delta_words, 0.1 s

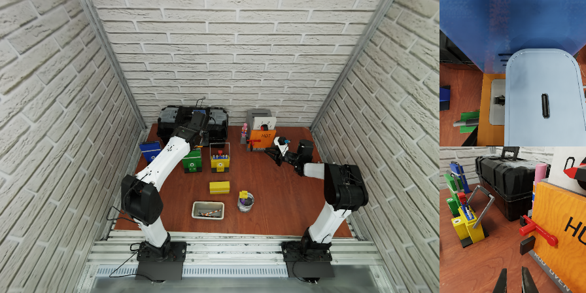R 254 740 558, -82 23 53, 54 -1 84, 13. L -99 639 558, -4 74 67, 100 4 2, 49. Camera 885, 1 78 62, 100 -1 0

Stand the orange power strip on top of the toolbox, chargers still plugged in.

R right 2 tipaway 0 close 1 L left 25 up 17 away 18 cw 4 tipright 2 close 42
